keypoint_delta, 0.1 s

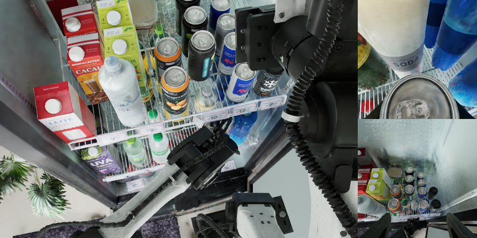R 120 363 292, -10 54 83, 99 -5 15, 74. L 109 1090 377, 6 56 83, 100 1 -8, 66. Camera 1210, 0 93 36, 100 0 0

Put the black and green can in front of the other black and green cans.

R500500500496500499504500501 L500500500460500503541501496
